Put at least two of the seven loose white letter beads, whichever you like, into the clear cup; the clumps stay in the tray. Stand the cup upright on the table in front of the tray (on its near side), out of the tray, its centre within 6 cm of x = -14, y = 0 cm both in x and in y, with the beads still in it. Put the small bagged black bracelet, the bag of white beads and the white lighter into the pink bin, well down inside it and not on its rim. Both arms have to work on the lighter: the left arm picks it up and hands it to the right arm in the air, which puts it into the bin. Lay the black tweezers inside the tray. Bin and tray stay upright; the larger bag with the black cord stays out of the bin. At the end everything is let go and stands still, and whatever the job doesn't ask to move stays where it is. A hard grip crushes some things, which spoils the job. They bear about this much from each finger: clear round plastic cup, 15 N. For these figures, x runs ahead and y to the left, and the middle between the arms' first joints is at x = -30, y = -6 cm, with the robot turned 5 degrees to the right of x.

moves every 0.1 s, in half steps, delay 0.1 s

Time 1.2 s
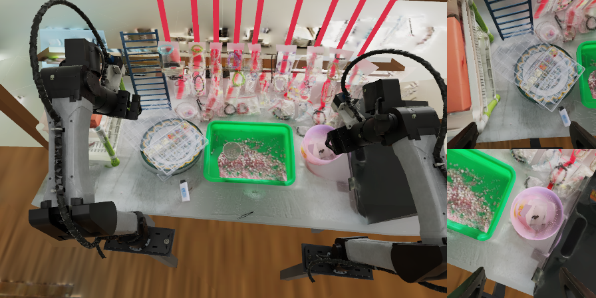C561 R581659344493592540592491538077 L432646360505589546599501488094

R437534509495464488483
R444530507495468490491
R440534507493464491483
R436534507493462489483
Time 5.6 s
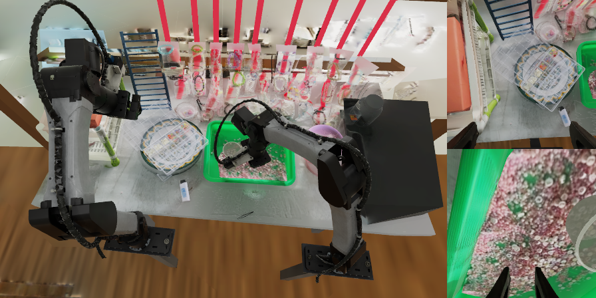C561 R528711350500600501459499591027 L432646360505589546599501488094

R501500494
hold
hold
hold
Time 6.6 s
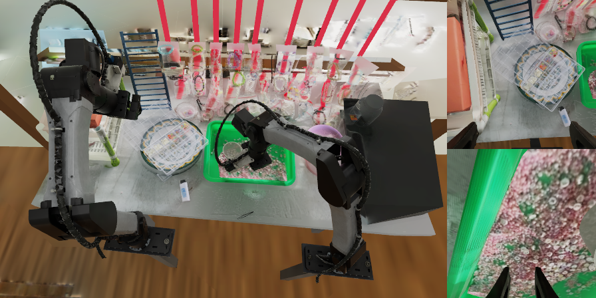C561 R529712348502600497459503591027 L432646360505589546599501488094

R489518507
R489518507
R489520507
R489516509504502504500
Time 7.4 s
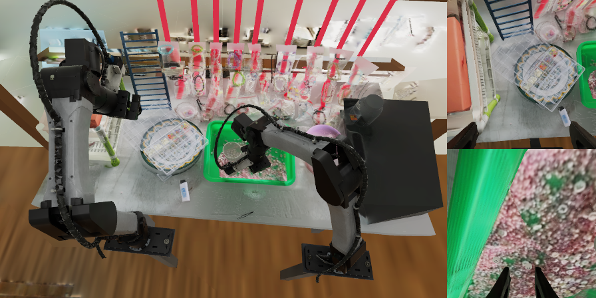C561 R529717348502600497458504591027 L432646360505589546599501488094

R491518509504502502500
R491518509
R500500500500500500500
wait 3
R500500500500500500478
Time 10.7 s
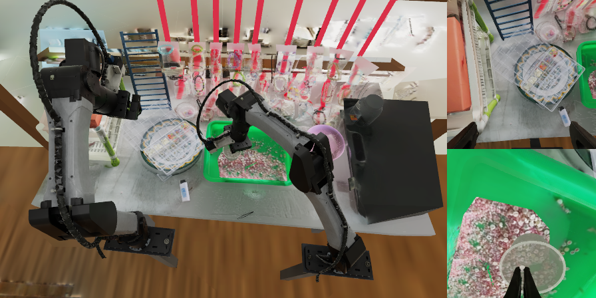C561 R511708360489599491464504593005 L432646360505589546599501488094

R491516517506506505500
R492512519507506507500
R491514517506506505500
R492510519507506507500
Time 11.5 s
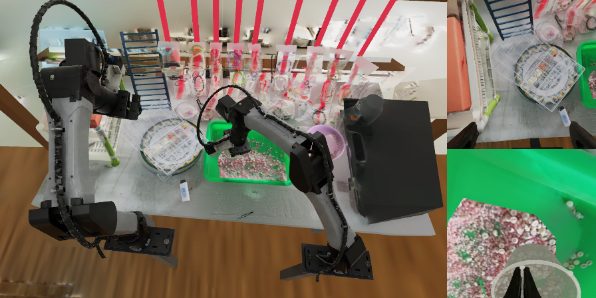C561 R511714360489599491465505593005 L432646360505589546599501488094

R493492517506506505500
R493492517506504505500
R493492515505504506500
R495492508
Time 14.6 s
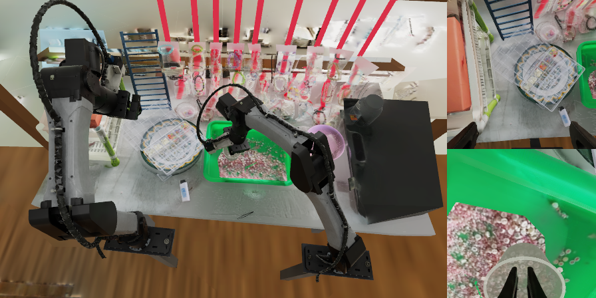C561 R509712362486599494467501594012 L432646360505589546599501488094

R512426499501500492500
R525430492499500486500
R558474475494500482500
R585510465492500481500
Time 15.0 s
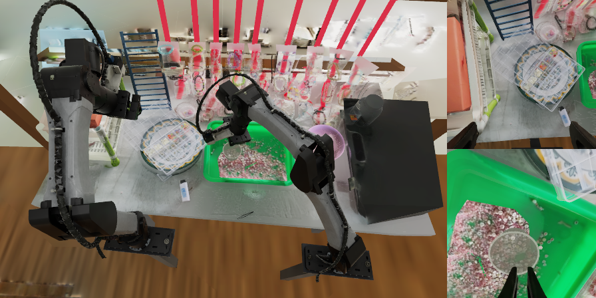C561 R509699364484599499467495594012 L432646360505589546599501488094

R599534461492500481500
R593526484503500488515
R584520501509498493515
R580522501512496495508
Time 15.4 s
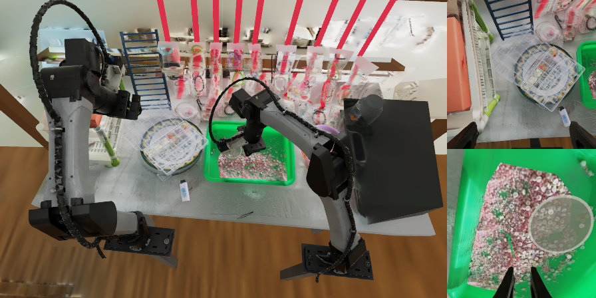C561 R524702356494600493469505595022 L432646360505589546599501488094

R576528497509494493500
R572528498509494493500
R562526501507494493500
R552524502507494493500
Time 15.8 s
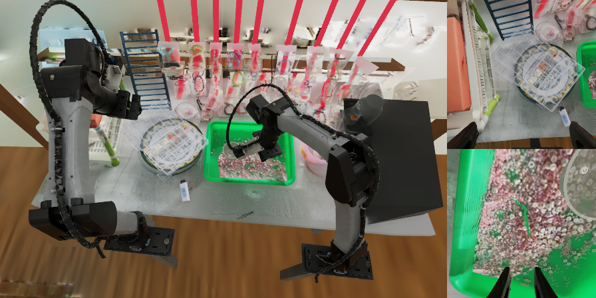C561 R537705353497600495469503595026 L432646360505589546599501488094

R535518505506494495500
R526522504504496496500
R520526504504496496500
R520530500502496496500
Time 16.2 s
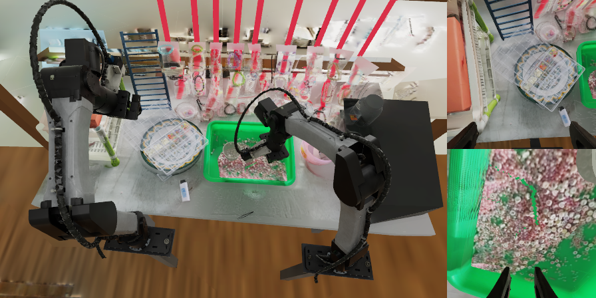C561 R542707353498600498468501595026 L432646360505589546599501488094

R518528500502496496500
R516524503
R516522503
R516522501502498496500
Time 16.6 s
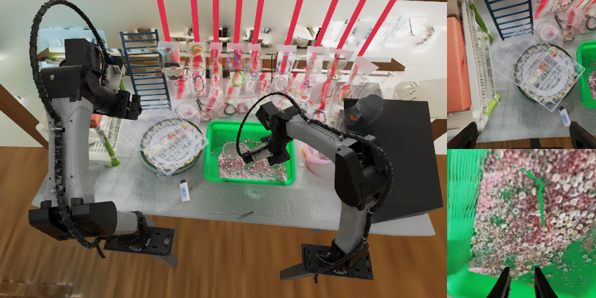C561 R544710352498600498468501595026 L432646360505589546599501488094

R516520501
R512516501
R510512501
R510508501
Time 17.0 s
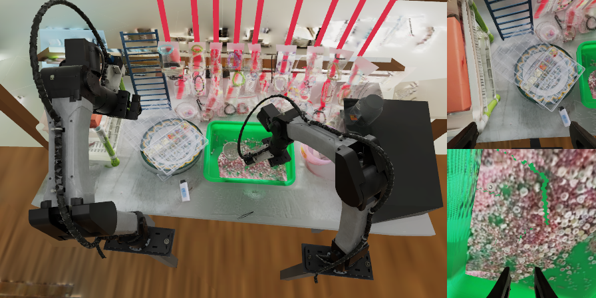C561 R545712352498600499468500595026 L432646360505589546599501488094

R510508499
R510508499
R510508499
R510508499
R508506497
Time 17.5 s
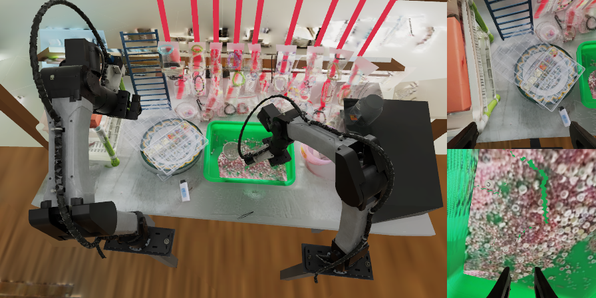C561 R546712353499600499467500594026 L432646360505589546599501488094

R504506498
R500504498
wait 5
R502508500
R504514502
R504516502
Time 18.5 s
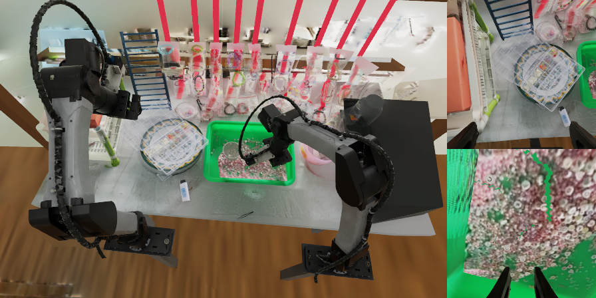C561 R546713352500600499467501594026 L432646360505589546599501488094

R504520502
R504524502
R504522502
R504526502
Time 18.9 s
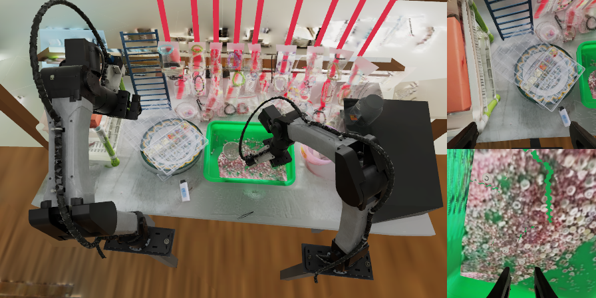C561 R547714353500600500467500594026 L432646360505589546599501488094

R504528502
R504528500
R504530498
R504532498
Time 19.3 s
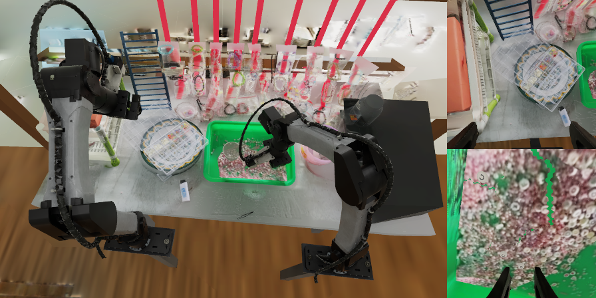C561 R547716353499600500467499594026 L432646360505589546599501488093

R504528498
R504530500
R502530500
R502530500
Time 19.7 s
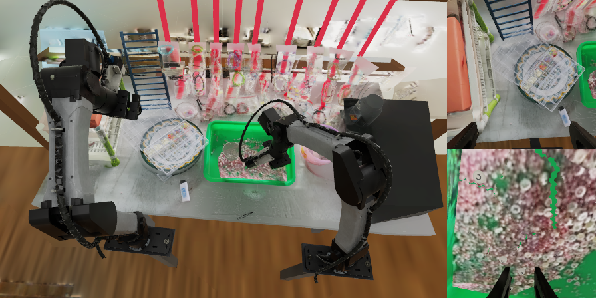C561 R547717353499600500467499594026 L432646360505589546599501488093

R500500500500500500500
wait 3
R500502500500500500479
R500502500500500500479
R500502500500500500491
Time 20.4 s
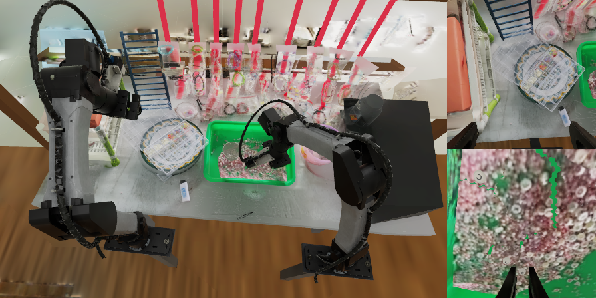C561 R547717353499600500467499594010 L432646360505589546599501488093

hold
hold
hold
R500502500500500500506
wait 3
R500466500
R500430500
R486406503500506500500
R473390510502510502500
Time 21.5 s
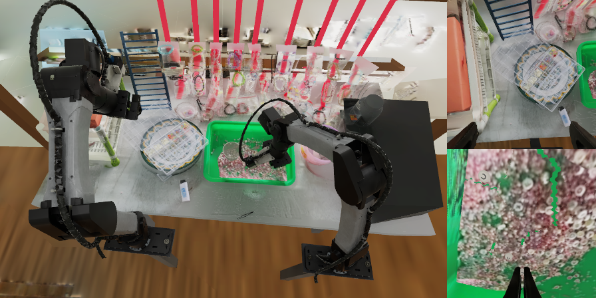C561 R547715353500600500467500594005 L432646360505589546599501488093

R462408507501526506500
R456436498499540506500
R447464493495550506500
R438480497493556509500
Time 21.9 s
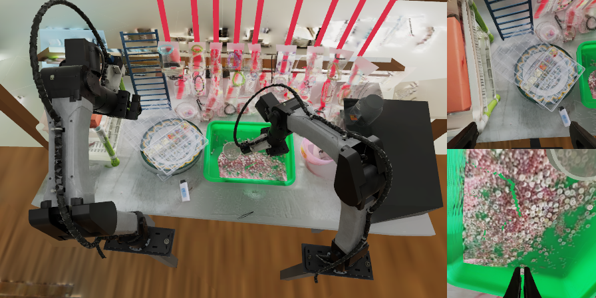C561 R541703357497600504477495597005 L432646360505589546599501488093

R428490504493558511500
R426498506491560511500
R426498506491560511500
R424496509493562513500
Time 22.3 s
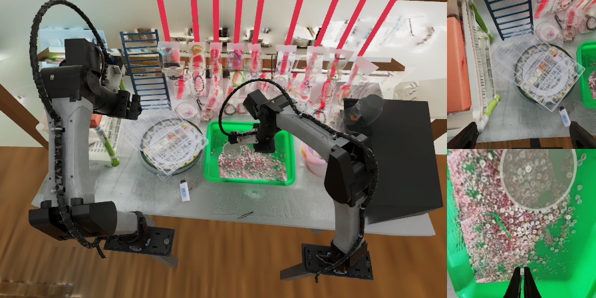C561 R531701359494600505502495600005 L432646360505589546599501488093

R425494511495562512500
R425494511495562512500
R429500510495562512500
R432504508493562513500
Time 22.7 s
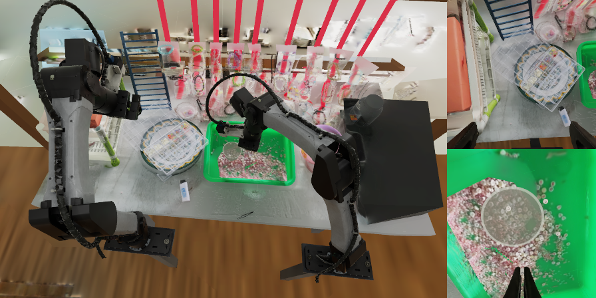C561 R520701362491599507530496595005 L432646360505589546599501488093

R446520505493550511500
R454530504495536508500
R464530503497524506500
R470530505499516506500
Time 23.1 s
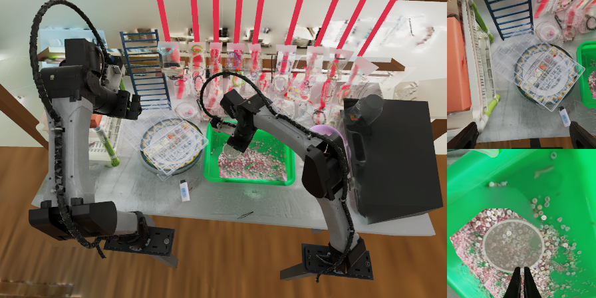C561 R514705363490599507549499587005 L432646360505589546599501488093

R476526504501510506500
R480524504501506506500
R484528499
R484526499
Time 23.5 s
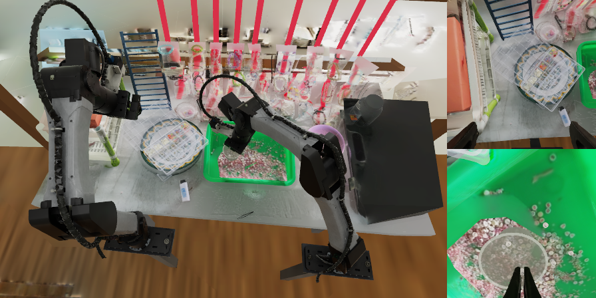C561 R513708363489599508553499585005 L432646360505589546599501488093

R484528497
R484526497
R486524497
R486518497
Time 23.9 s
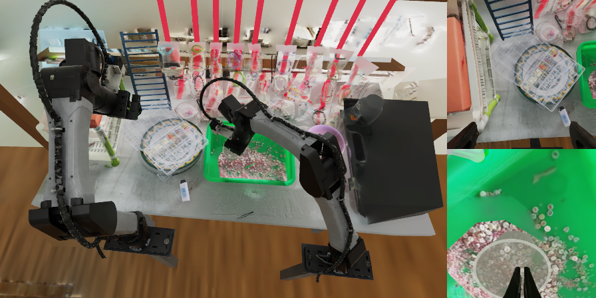C561 R513711363489599509553499585005 L432646360505589546599501488093

R486514497
R486512497
R486512495
R488510495
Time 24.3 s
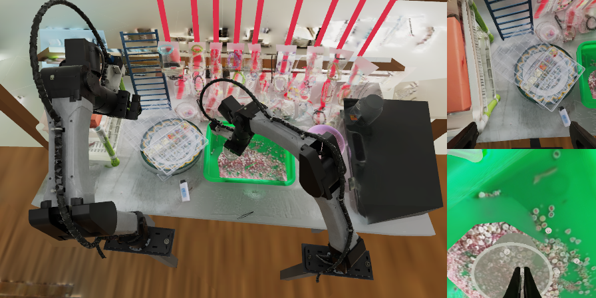C561 R512712364488599508554499584005 L432646360505589546599501488093

R490504497
R494498501
R498496502
R500496504
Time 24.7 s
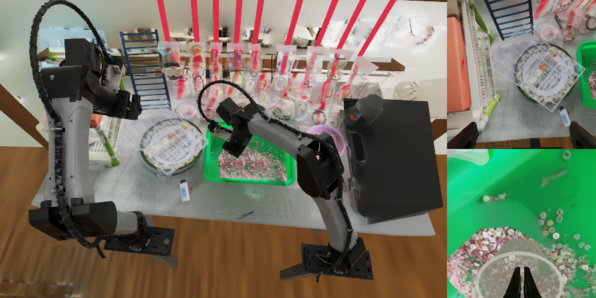C561 R511713363488599507554501584005 L432646360505589546599501488093

R500496504
R500498504
R500496504
R500496504
R500498502
R500496502
R500498502
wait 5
R500498502500500500514
R500498502500500500507
hold
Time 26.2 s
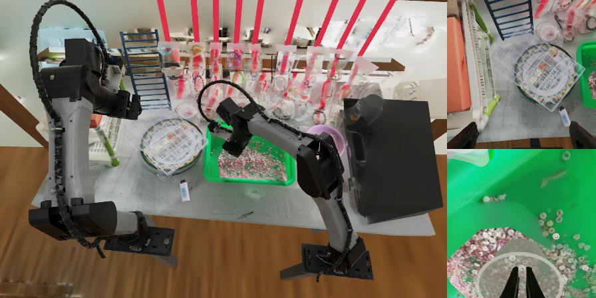C561 R511713363487599508554500584013 L432646360505589546599501488093

hold
hold
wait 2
R500470498
R500438498
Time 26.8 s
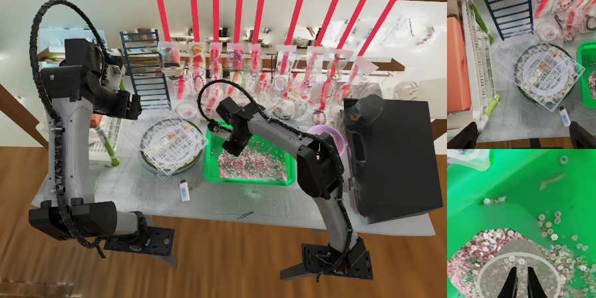C561 R510712363487599508554500584013 L432646360505589546599501488093

R500434496498484498500
R501450490495468494500
R510484479491470491500
R514510475489478489500
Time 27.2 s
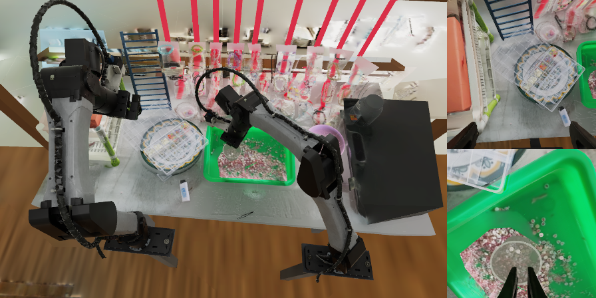C561 R508701366484598511549498587013 L432646360505589546599501488093

R516518477489488489519
R511514483491492493519
R507508487496494496511
R505504490496496498500
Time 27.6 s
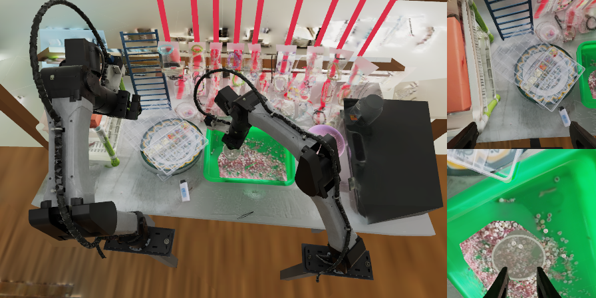C561 R509702364487599507544500590031 L432646360505589546599501488093

R503504492
R503504492
R503504494498498498518
R504502496498500498518
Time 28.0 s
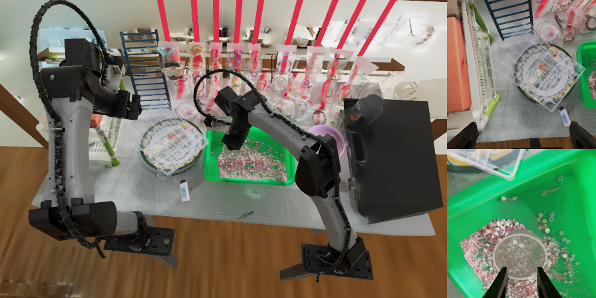C561 R510702363487599506542500591036 L432646360505589546599501488093

R504502496500500498509
R502502498
hold
R498496502
